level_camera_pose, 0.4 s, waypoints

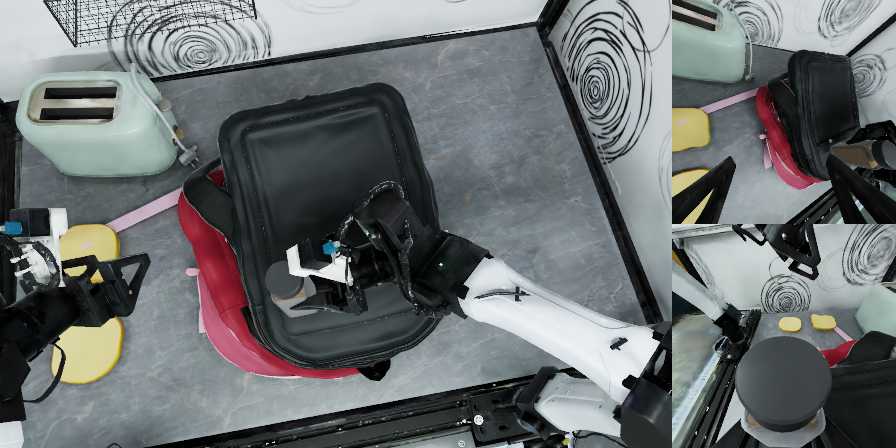R -54 696 141, -87 45 -20, -18 9 98, 46. L -285 625 161, 35 62 70, 90 -42 -8, 88. Camera 894, 0 95 33, 100 0 0
R486674285413545480482509598046 L429656290535562570590458492088

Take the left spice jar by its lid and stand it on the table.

R484666284410535475474502596033 L450650283561567542569480431089
